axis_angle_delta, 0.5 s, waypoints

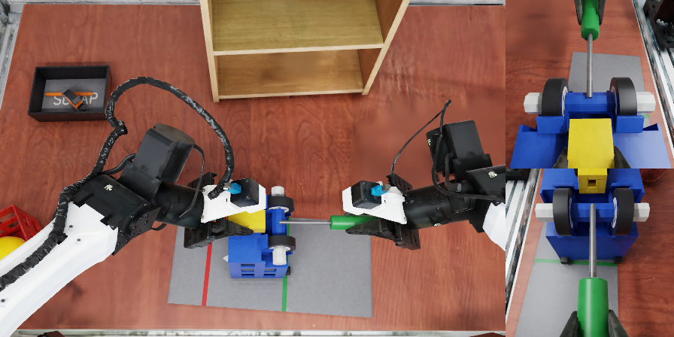R 218 -138 144, -1 75 -66, 100 -1 -3, 22. L 220 31 148, -2 -79 -62, -100 0 3, 30. Camera 22 22 855, 37 0 -93, 0 -100 0

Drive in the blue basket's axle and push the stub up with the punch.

right position: -0.3 -1.1 0.7; rotation: -0.41 -0.19 0.89 0.7; gripper: 0.0
left gripper: 0.0
